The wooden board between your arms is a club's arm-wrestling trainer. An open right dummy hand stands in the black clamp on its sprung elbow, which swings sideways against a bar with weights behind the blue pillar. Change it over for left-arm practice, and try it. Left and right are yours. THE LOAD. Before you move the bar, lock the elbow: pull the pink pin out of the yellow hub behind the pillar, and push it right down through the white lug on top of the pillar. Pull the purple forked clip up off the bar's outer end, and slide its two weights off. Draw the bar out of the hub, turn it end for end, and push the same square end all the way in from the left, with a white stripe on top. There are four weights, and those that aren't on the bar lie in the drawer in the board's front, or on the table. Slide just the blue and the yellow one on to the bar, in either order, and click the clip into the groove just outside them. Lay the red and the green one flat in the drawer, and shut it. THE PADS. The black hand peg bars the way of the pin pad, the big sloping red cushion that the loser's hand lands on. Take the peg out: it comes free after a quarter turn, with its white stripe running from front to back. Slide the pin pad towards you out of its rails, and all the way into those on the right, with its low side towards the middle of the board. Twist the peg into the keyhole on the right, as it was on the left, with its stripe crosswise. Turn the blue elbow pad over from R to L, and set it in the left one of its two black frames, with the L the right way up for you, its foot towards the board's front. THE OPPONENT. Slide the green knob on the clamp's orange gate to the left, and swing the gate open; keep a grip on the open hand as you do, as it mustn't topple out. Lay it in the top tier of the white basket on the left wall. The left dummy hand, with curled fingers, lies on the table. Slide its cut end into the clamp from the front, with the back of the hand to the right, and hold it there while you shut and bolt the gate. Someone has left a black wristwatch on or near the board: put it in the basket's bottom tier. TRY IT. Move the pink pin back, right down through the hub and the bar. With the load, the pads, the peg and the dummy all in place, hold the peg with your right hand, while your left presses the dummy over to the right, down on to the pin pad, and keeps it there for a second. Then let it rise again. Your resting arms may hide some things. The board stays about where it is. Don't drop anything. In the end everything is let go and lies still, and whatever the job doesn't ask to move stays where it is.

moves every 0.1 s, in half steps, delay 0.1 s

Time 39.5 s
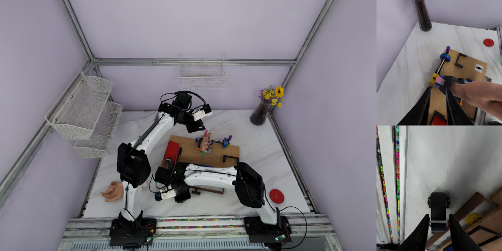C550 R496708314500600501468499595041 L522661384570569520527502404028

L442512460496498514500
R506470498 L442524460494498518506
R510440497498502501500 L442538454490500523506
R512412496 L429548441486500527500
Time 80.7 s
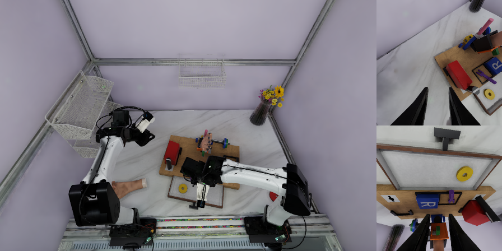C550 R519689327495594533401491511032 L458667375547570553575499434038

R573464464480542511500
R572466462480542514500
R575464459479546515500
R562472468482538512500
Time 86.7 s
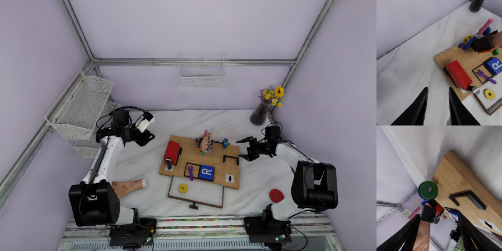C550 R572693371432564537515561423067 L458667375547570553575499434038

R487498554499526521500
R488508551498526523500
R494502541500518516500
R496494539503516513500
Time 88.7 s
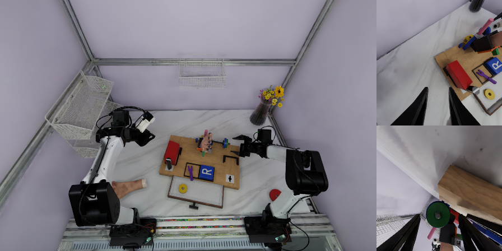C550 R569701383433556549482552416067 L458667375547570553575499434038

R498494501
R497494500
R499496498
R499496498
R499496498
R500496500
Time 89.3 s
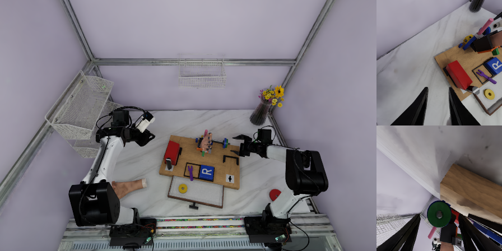C550 R568701384433555549482552417067 L458667375547570553575499434038

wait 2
R488500504
R478504508
R472506510
R477510513502502499500
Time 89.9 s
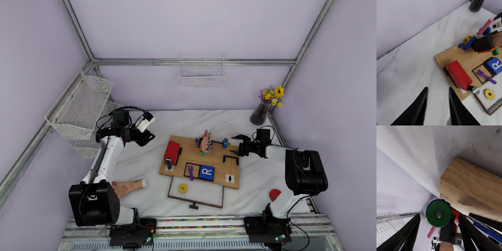C550 R566700384431554548483552417067 L458667375547570553575499434038

R487514516
R491518515
R492518512499506498500
R490516513
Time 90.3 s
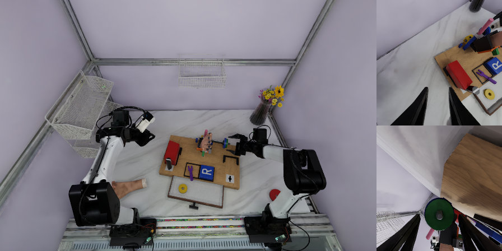C550 R562700385430553548483554417067 L458667375547570553575499434038

R489516512
R495518509496504498500
R501520507495504497500
R506518508496506495500
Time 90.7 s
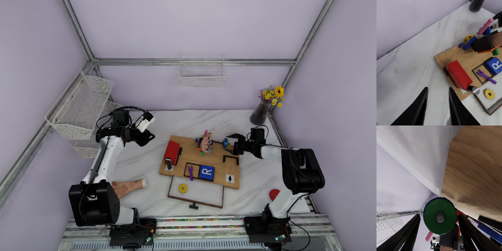C550 R559700385430552549483554418067 L458667375547570553575499434038

R506516508497506497500
R506514508497506497500
R505514506
R504514505
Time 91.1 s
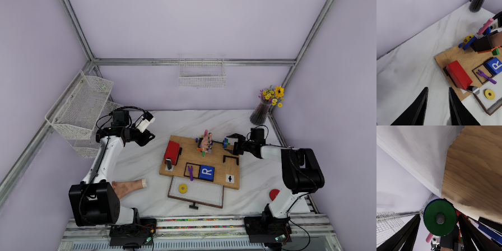C550 R560700385431553549482554417067 L458667375547570553575499434038

R503510503
R501504502
hold
hold
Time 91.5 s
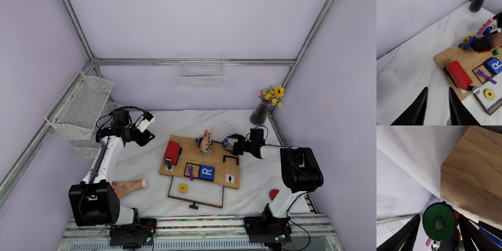C550 R560702386432554550482553417067 L458667375547570553575499434038

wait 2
R500500500500498500494
R500500500500498500494
R499500498500498500488
R499500498500498500488
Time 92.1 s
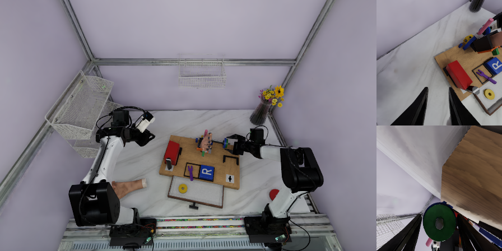C550 R560702386432554550482553417060 L458667375547570553575499434038

R500500500500498500488
R500500500500498500488
R500500500500498500494
R500500500500500500494
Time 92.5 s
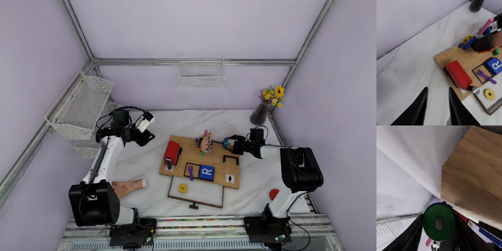C550 R560702386432554550482553417054 L458667375547570553575499434038

R500500500500500500494
R500500500500500500504
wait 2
R502504499
R502508499
R516508497
R529508494
R534508491
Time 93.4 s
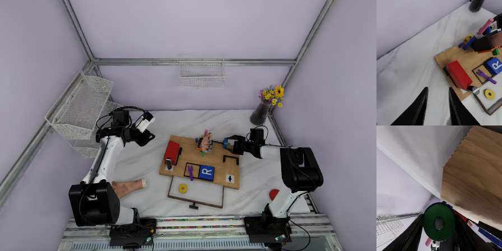C550 R560702386432554549483554417054 L458667375547570553575499434038

R538508490
R535508489
R526508491
R524508491
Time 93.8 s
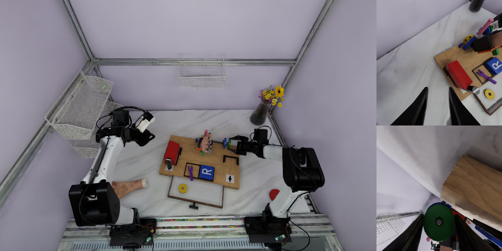C550 R565702385431553549483554417054 L458667375547570553575499434038

R524508491
R528508490
R525506490
R519502492
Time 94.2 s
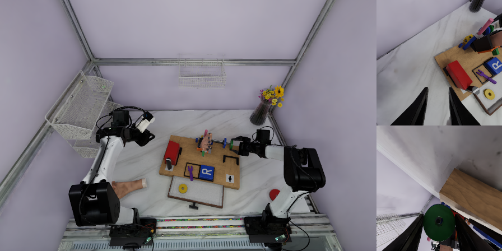C550 R567703385432554549483553417054 L458667375547570553575499434038

R511498494
R505496493
R501496494
R502494496
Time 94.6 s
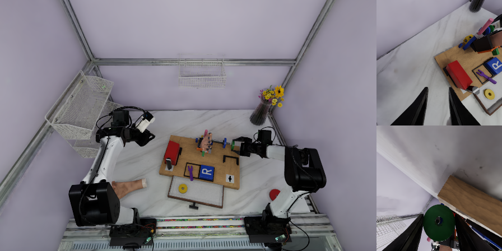C550 R570704384433555549483552417054 L458667375547570553575499434038

R502494496
R502494496
R500494497
R499494498
R498490501
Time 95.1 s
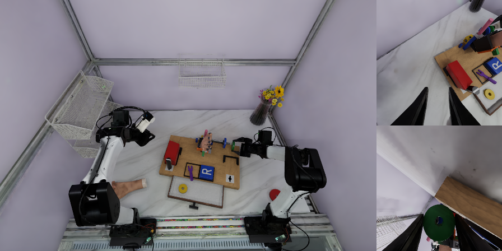C550 R570705384432556548482552416054 L458667375547570553575499434038

R500490503
R500490503
R500492503
R500492503
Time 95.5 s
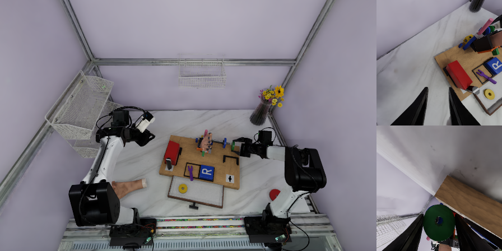C550 R570704384432555548482552416054 L458667375547570553575499434038

R500494500
R500494500
R504454489507494497500
R510412477512488493500
R508388460521478488500
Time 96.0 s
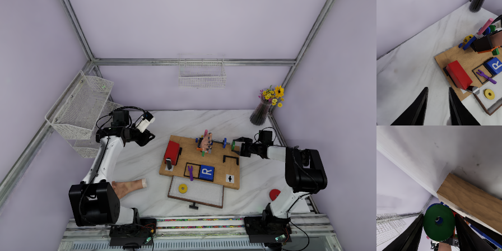C550 R570702383432554549484554417054 L458667375547570553575499434038

R505382449526470484500
R498402440527464483500
R491426432523462481500
R487442430522460480500
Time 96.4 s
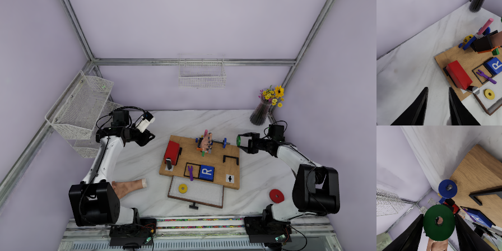C550 R572682377430550550498569428054 L458667375547570553575499434038

R486446432525460480500
R487448436528460480500
R485450437530460480500
R482454440530460480500
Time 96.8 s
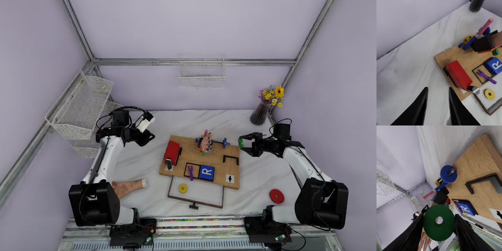C550 R571673368426551544518578440054 L458667375547570553575499434038

R481458441530460480500
R481464441532460479500
R479466442532458479500
R476470442533458481500
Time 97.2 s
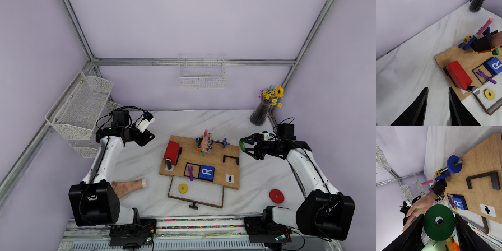C550 R569667360424552540536584460054 L458667375547570553575499434038

R475472443532458482500
R472480443532458482500
R469482443532458482500
R469486446532458482500
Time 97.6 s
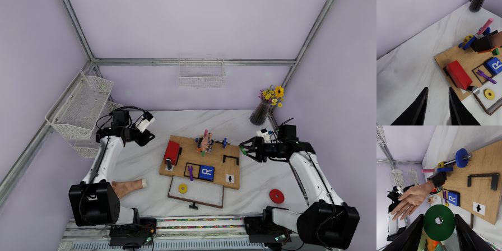C550 R566664353423553535550585483054 L458667375547570553575499434038

R470490447533458481500
R468500448532460479500
R470508450532460479500
R472518450529462479500
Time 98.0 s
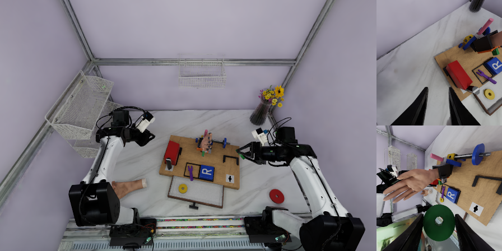C550 R561661345421553530558580511054 L458667375547570553575499434038

R474530452527464476500
R473540455525466474500
R473542457527466476500
R474546462530466476500
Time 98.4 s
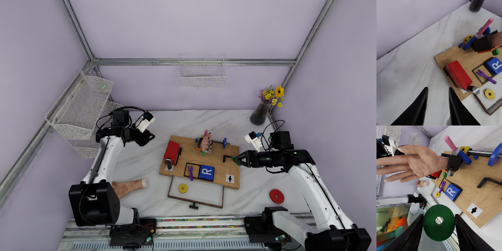C550 R556663338421556524561571537054 L458667375547570553575499434038

R474546467532466476500
R472550471534468475500
R471552474535468474500
R471558477537470475500
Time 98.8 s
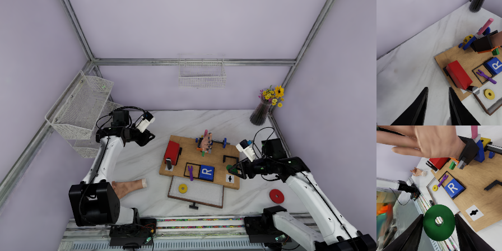C550 R551669330422560518557557559054 L458667375547570553575499434038

R471560483537470475500
R469566487537472475500
R467568491539472476500
R465574495541474477500
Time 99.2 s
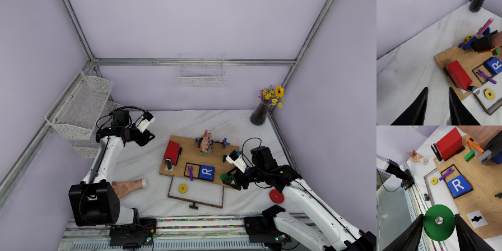C550 R545679323425565513549540578054 L457667375547570553575499434038

R465574498539474478500
R474554509533484484500
R472554513533486486500
R469562515533486486500
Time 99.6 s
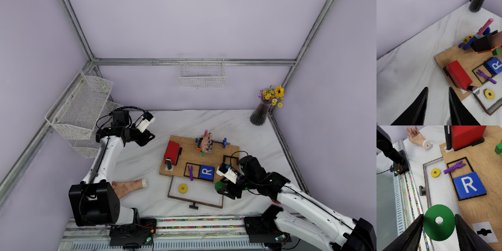C550 R540690319430570511538523590054 L457667375547570553575499434038

R466570509530484486500
R468570511528486487500
R471560516526490491500
R474548519526492494500
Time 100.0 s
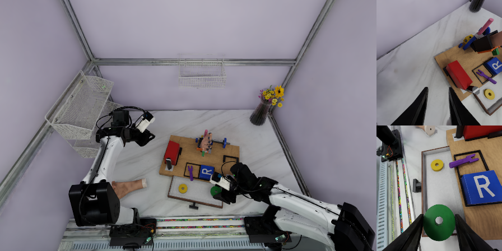C550 R536703317433574511528512595054 L457667375547570553575499434038

R477536519523496497500
R482528519519498498500
R487526519513500500500
R491524518510502500500
